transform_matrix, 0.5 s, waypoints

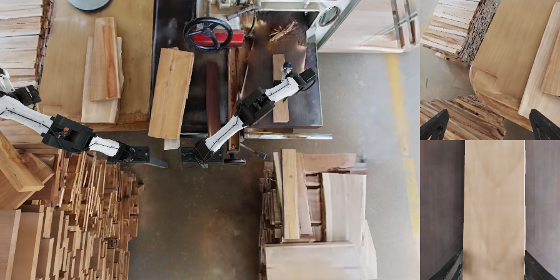R 355 -577 19, 40 1 -92, -1 -100 -2, 64. L 202 526 260, 47 34 -82, 39 -91 -15, 95. Camera -112 -217 1087, 17 0 -98, 1 -100 0
right matrix: 0.917 -0.010 0.399 0.355 -0.016 -1.000 0.012 -0.577 0.399 -0.018 -0.917 0.019; gripper: 0.064
left matrix: 0.794 0.388 0.468 0.202 0.246 -0.909 0.335 0.526 0.556 -0.151 -0.817 0.260; gripper: 0.095

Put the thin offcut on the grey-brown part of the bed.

right matrix: 0.910 0.002 0.415 0.357 -0.006 -1.000 0.018 -0.577 0.415 -0.019 -0.910 0.021; gripper: 0.023
left matrix: 0.793 0.388 0.470 0.203 0.246 -0.910 0.335 0.526 0.557 -0.150 -0.817 0.260
